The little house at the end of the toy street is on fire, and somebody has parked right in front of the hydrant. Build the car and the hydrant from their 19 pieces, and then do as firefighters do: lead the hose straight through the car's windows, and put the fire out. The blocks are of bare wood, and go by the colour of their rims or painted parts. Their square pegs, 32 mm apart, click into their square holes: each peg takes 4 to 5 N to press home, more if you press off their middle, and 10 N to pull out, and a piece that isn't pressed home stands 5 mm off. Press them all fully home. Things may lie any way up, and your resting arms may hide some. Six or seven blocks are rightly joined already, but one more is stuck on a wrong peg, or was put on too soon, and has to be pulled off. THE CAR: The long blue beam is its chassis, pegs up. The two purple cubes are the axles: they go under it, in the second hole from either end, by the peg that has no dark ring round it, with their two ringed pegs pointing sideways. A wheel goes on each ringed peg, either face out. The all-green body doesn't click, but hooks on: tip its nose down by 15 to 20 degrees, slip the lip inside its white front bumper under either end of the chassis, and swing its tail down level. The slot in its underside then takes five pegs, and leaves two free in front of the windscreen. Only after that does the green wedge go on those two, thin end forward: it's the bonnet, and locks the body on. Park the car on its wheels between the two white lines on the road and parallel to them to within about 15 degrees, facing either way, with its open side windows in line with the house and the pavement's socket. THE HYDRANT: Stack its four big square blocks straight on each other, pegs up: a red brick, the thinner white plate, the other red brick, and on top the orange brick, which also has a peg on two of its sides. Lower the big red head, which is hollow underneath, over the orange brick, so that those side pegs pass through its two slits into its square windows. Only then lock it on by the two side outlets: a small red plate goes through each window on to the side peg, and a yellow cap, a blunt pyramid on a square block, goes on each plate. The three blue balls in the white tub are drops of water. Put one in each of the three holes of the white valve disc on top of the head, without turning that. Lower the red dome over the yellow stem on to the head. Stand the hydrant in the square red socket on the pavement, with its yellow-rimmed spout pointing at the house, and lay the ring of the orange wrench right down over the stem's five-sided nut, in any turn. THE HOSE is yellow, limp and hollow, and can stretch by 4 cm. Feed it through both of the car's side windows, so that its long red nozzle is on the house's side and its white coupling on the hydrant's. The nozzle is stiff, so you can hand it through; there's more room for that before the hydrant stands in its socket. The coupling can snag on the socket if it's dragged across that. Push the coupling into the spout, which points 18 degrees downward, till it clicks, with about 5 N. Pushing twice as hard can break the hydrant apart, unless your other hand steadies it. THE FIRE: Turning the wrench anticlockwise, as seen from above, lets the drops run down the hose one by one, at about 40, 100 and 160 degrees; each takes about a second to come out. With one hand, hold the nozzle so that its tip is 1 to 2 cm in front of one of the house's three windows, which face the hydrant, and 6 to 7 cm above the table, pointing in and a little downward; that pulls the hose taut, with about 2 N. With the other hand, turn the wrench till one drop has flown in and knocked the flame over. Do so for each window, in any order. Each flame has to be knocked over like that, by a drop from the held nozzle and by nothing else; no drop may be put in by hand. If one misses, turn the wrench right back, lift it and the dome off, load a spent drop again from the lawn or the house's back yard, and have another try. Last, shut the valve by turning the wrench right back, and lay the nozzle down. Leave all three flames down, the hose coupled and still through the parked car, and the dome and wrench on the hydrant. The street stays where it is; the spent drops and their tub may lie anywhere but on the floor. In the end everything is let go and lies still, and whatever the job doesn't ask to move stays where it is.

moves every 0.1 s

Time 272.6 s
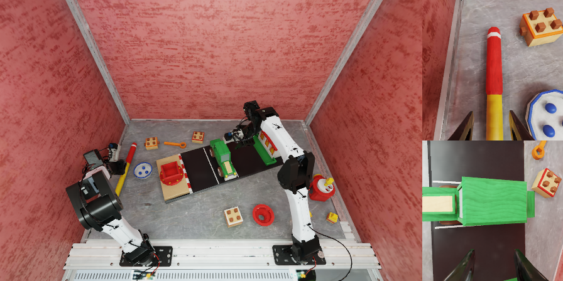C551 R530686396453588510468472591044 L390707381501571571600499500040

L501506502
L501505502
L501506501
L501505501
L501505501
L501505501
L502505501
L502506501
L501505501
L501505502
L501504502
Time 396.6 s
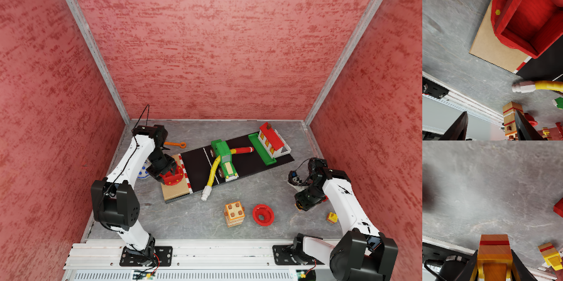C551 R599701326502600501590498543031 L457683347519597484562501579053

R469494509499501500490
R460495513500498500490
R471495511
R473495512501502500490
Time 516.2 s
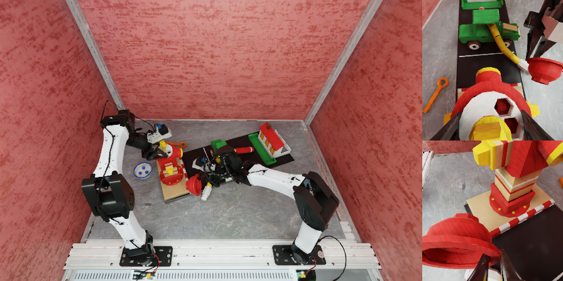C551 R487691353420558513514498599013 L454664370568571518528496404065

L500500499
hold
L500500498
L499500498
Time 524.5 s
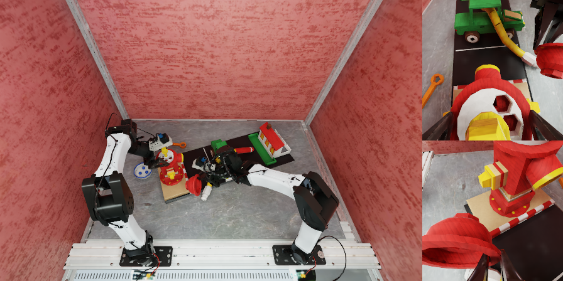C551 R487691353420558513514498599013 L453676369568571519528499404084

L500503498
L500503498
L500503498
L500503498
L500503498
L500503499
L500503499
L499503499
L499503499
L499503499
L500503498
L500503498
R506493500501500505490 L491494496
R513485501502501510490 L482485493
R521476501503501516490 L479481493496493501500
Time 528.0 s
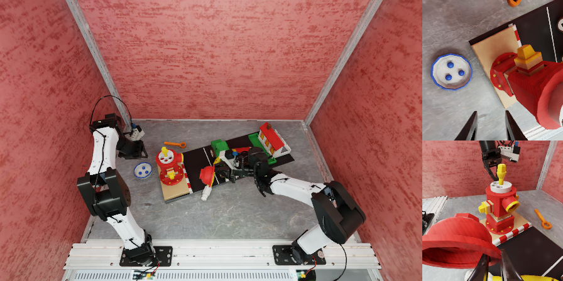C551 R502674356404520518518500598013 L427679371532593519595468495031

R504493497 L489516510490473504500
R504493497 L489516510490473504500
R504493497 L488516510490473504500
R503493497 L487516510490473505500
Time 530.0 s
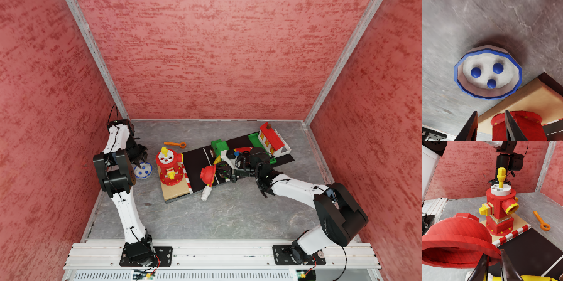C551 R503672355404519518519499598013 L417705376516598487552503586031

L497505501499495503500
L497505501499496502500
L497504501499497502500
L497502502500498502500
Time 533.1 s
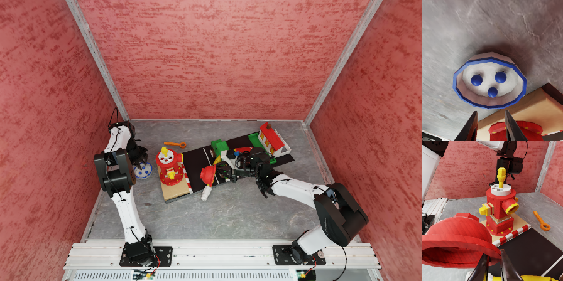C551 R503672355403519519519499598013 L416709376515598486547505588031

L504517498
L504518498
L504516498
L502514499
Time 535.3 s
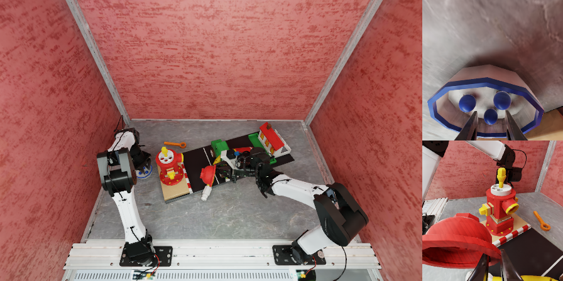C551 R503672355403519519519499598013 L418719376514598486547506588031

L501501498
hold
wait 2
L500500500500500500495
L500500500500500500495
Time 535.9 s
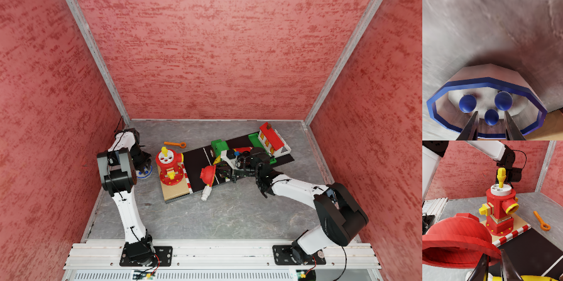C551 R503672355403519519519499598013 L418719375514598486547506588028

L500500500500500500492
L500500500500500500492
L500500500500500500492
L500500500500500500492
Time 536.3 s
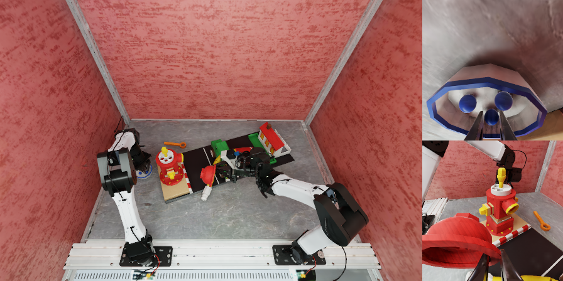C551 R503672355403519519519499598013 L418719375514598486547506588017

L500500500500500500492
L500500500500500500494
L500500500500500500494
L500500500500500500495
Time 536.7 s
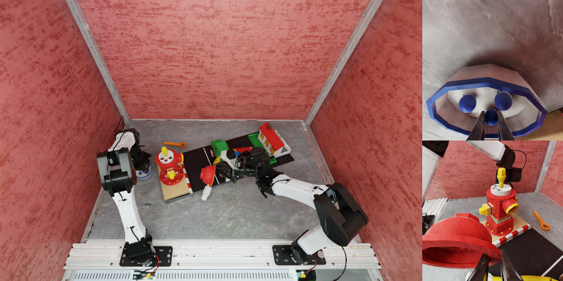C551 R503672355403519519519499598013 L418719375514598486547506588014

L500500500500500500506
hold
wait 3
L500487500501501501500
L500475500502501501500
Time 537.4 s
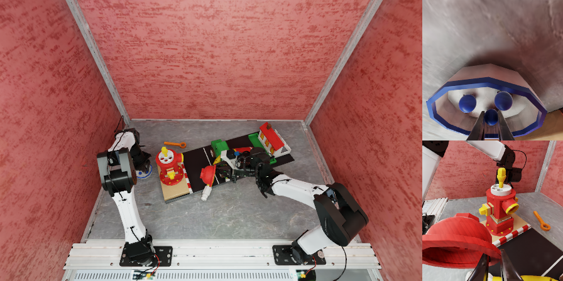C551 R503672355403519519519499598013 L418719375514598485548507588014

L500460500507504506500
L499445502513507510500
L498431503518510514500
L497426503520511516500
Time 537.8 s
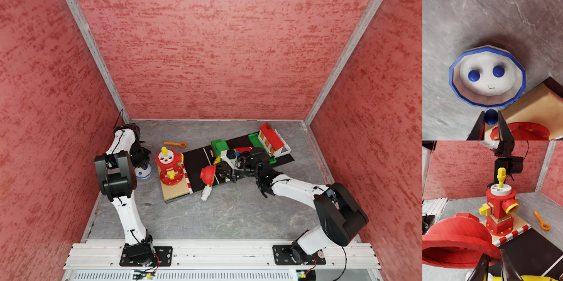C551 R503672355403519519519499598013 L419709375507599492551504586014

L495430502520512517500
L494436500518512517500
L494438501518512518500
L494437503519512518500
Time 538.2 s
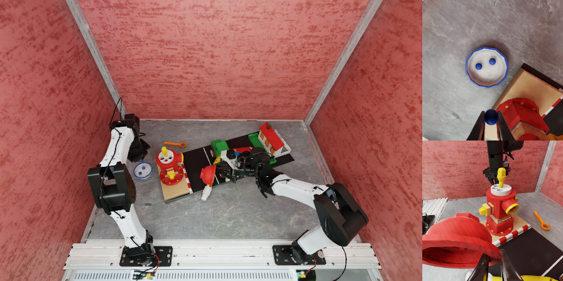C551 R503672355403519519519499598013 L419688375490599511562498579014

L494435502520512518500
L493433503521512518500
L493432504522512519500
L493431505522512519500
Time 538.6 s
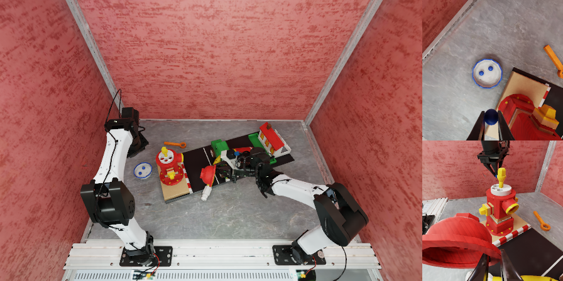C551 R503672355403519519519499598013 L419672374477593529571496570014

L496429505522512519500
L498427505523512519500
L506428504524511519500
L512430503525511518500
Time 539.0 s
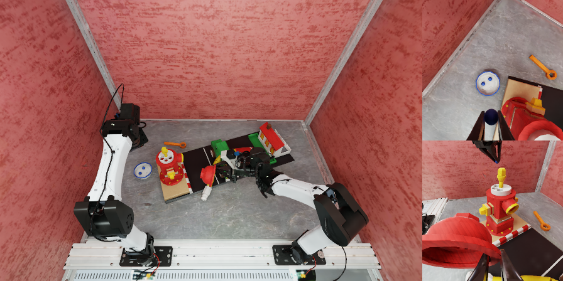C551 R503672355403519519519499598013 L420659374469585543579498561014

L516441501523509516500
L517453499520507514500
L523467496515503510500
L529473494512501506500
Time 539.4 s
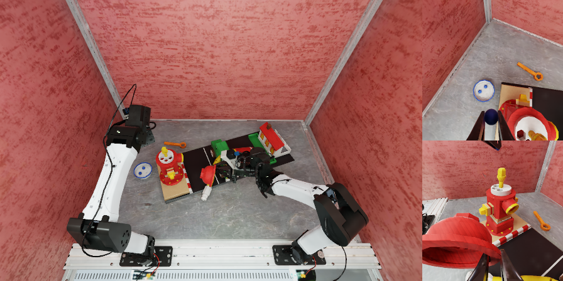C551 R503672355403519519519499598013 L431648373465573559586501550014

L533475492510499503500
L532478488509496501500
L532479486509495500500
L532480486508494500500
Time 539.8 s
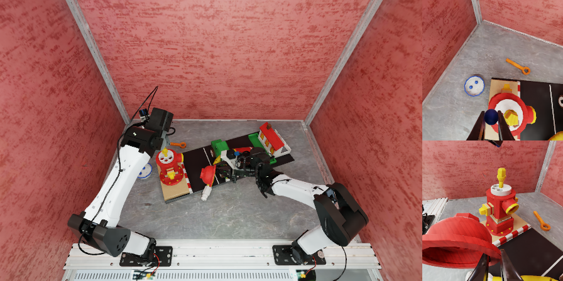C551 R503672355403519519519499598013 L446645369465570562588502547014

L519484491507494499500
L519490491506493499500
L521494490506493499500
L528494489507495499500
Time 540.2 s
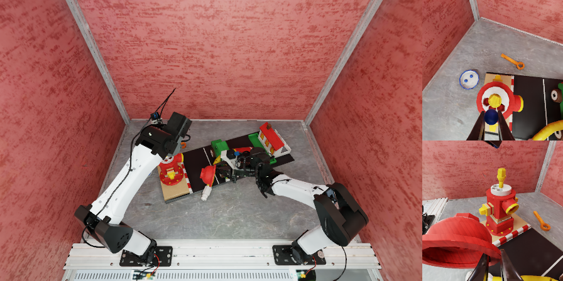C551 R503672355403519519519499598013 L456647366464570562587503548014

L526505492507496499500
L517515494507495498500
L508514496506494498500
L502516501507495498500
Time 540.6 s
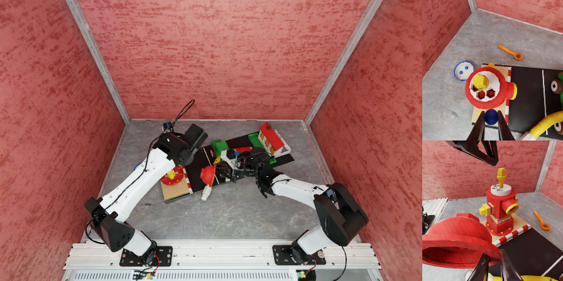C551 R503672355403519519519499598013 L463655363462570560587505549014

L499511505509496496500
L498511505509497497500
L497504507510498496500
L497497508511498495500
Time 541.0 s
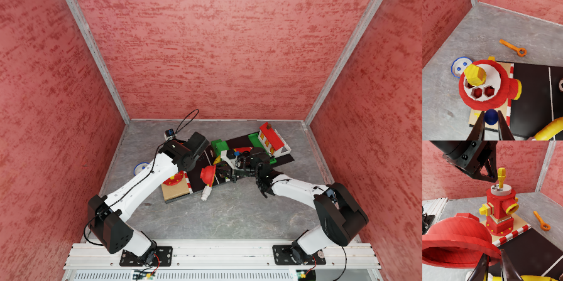C551 R503672355403519519519499598013 L463664363460570559586507551014

L496495508510498495500
L496493508509499496500
L496491507508499497500
L495490507508499497500
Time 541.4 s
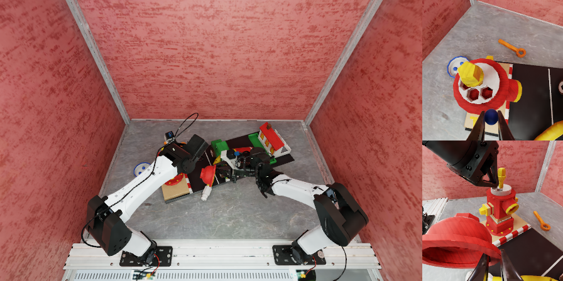C551 R503672355403519519519499598013 L463667364461570560586504551015

L494490507507499497500
L492491507507499498500
L492492507507500498500
L494490506507500498500
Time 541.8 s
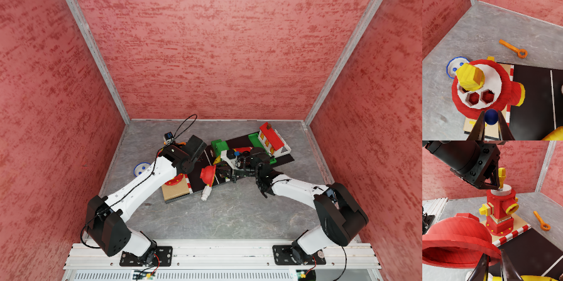C551 R503672355403519519519499598013 L461669364460569560585504552015

L496487506507500497500
L497485505507500497500
L497485504506500497500
L497486503506500498500
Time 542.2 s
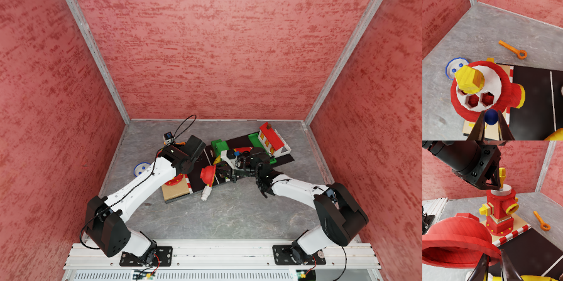C551 R503672355403519519519499598013 L461669365461569561586503552015

L497486503505500498500
L497486503506500497500
L497486503506500498500
L497486503506500497500
L497486503505500498500
L497486503505500498500
L497486503505500498500
L497486502505499498500
L497486502505499497500
L497487502505499497500
L497487503505500498500
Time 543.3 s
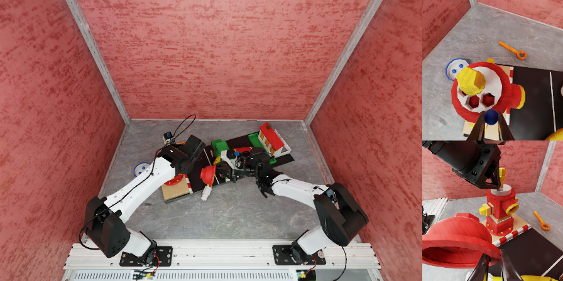C551 R503672355403519519519499598013 L461669365461568561586503552015

L498488503505500498500
L499488503505500498500
L499489502504500498500
L498489502504500498500
L498489502504500498500
L499489502504499498500
L499489502504499498500
L499489502504500498500
L499489502504500498500
L499489502504500498500
L496493504504501498500
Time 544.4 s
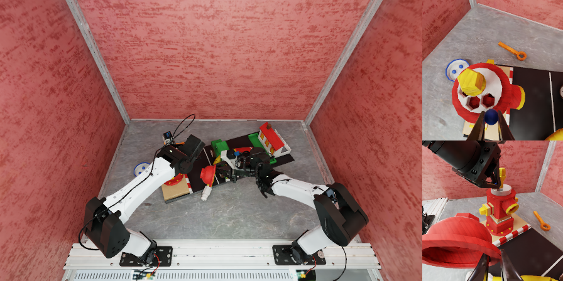C551 R503672355403519519519499598013 L461669365461568562586503551015

L494495506504503498500
L494496506504504497500
L496497506504503497500
L499497507504503497500
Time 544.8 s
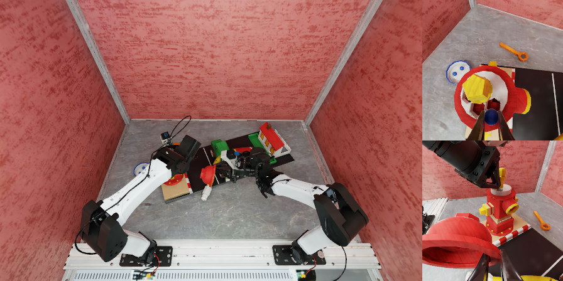C551 R503672355403519518519499598013 L458670366462568563587502550015

L500497506504502497500
L499497506504502497500
L499496506504501497500
L499495505504501497500
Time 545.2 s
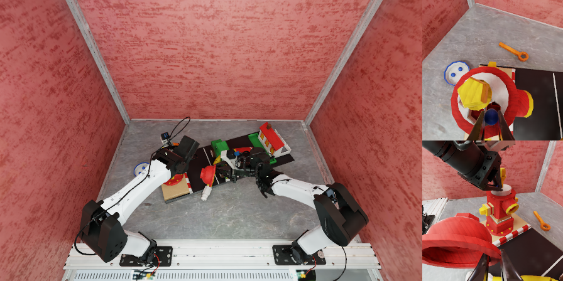C551 R503672355403519519519499598013 L457672367462568563587502549015

L499495505504501497500
L500494504504501498500
L500494503504501498500
L500494502503501498500
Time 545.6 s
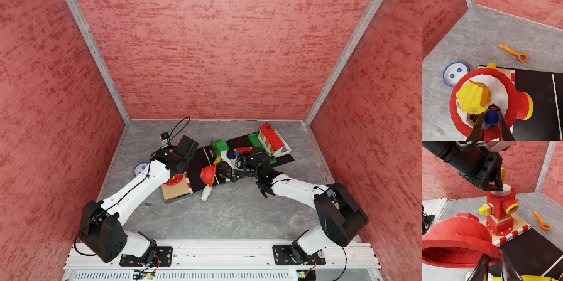C551 R503672355403519518519499598013 L457672368463568564587502549015

L500494502503500498500
L500494502503500498500
L500494502503500498500
L500494502503500498500
L500494502503500498500
L500494502503500498500
L500494502503500498500
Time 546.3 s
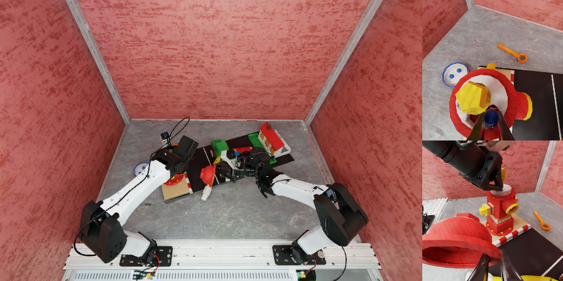C551 R503672355403519518519499598013 L457671368463567564587501549015

L500495501
L500497501
hold
hold
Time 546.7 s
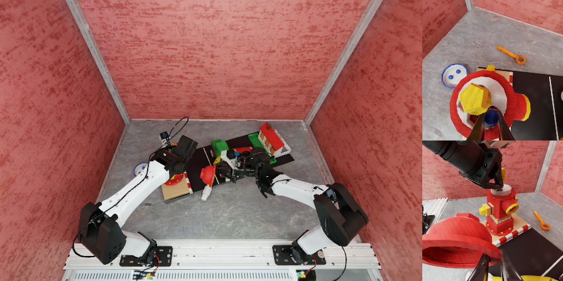C551 R503672355403519518519499598013 L457671368464567565587499549015

hold
L500499500500501499514
L500499500500501500509
hold
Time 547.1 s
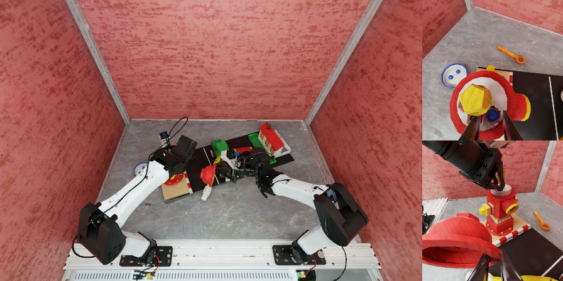C551 R503672355403519518519499598013 L457671368464567565587499549025

hold
hold
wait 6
L505489494
L509478489
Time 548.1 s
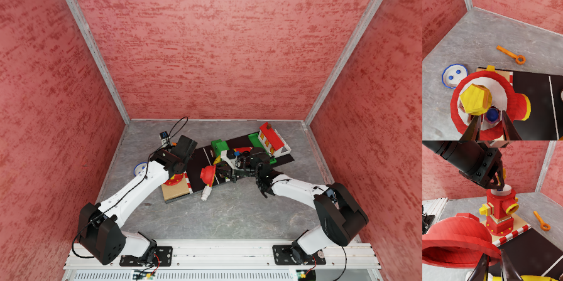C551 R503672355403519519519499598013 L457670368464567565588499548024

L510462484
L509449481
L488457489500497501500
L469471497498496503500
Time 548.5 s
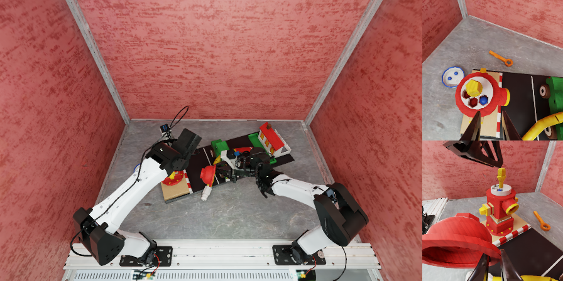C551 R503672355403519519519499598013 L461655365468565569588494546024

L456484505496496504500
L469489504496499503500
L475488507498502502507
L473490511499504501507
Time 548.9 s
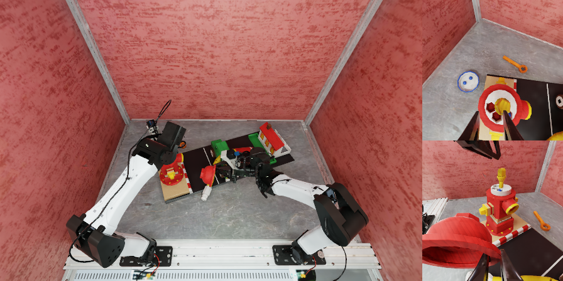C551 R503672355403519518519499598013 L448653367463567564586499551028

L465490515
L464499518499504499500
L470510518497506498500
L479517516496507498500
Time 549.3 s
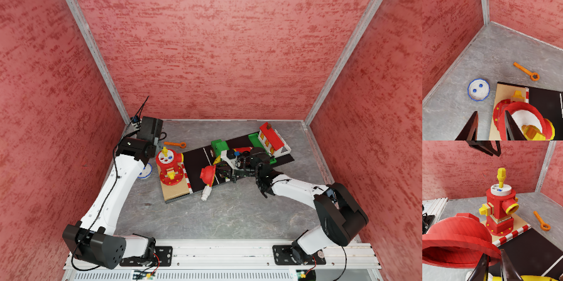C551 R503672355403519518519499598013 L434653370462569562585499552030

L486526515493509496500
L490532515491510495500
L491534514490510494500
L492540514488510493500
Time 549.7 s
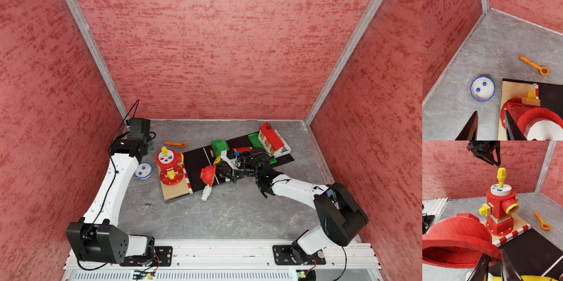C551 R503672355403519518519499598013 L428662372469576557588500548030

L493543513488510492500
L493541512488509492500
L493543512488509492500
L492543512488510492500
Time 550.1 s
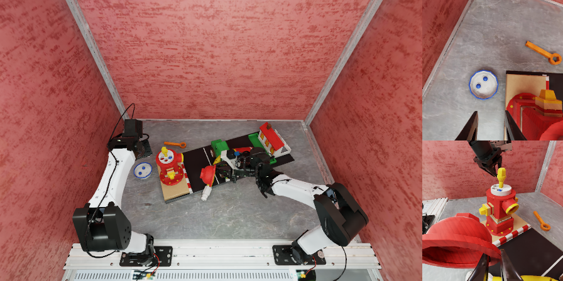C551 R503672355403519518519499598013 L423674374478585548590500543030

L493541510489509493500
L492542509488509492500
L491543510488509492500
L492537509489508493500
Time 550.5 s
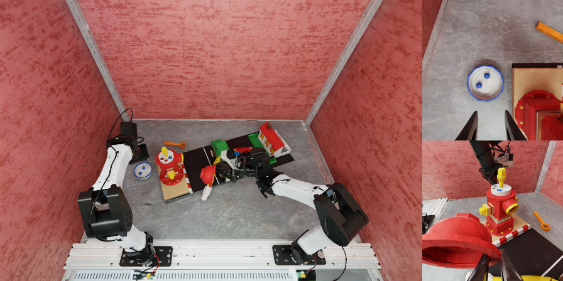C551 R503672355403519518519499598013 L418688375486592537593499537030

L492535509490507493500
L493529510492507493500
L494522510494506494500
L495520510494505495500
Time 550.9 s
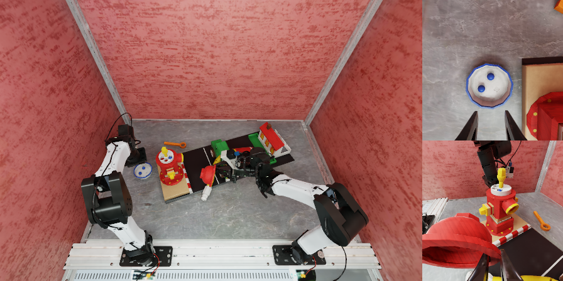C551 R503672355403519519519499598013 L415697375492595529594498534030

L496518508494505495500
L497516507495504495500
L497515504495503495500
L499513503495503496500
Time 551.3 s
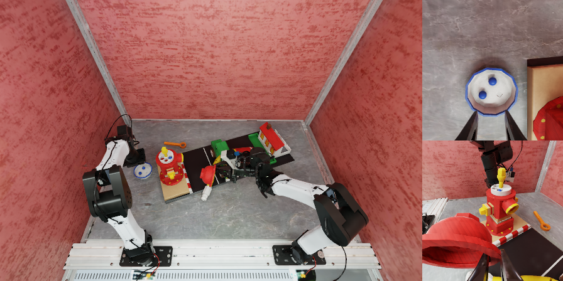C551 R503672355403519518519499598013 L414702377496597524595496530030

L500512504496502497500
L501512504497502497500
L500512504497501497500
L500513504498501497500
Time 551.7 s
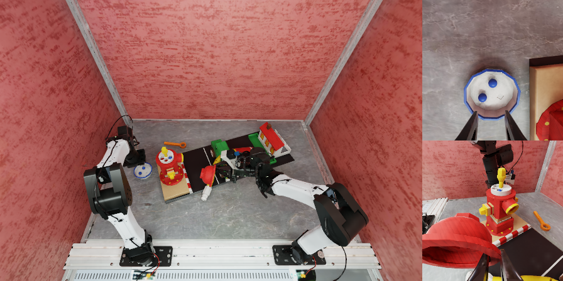C551 R503672355403519518519499598013 L413704377497597522596496528030

L500511504498500497500
L500508505
L501507504
L501506504
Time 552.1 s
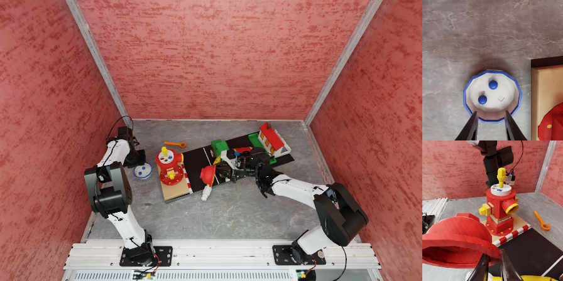C551 R503672355403519518519499598013 L413706377498598522596496528030

L500506504
L501506503
L501505504
L501505503
L501506503
L501506503
L501506503
L501506503
L501506503
L500504503
L500501503
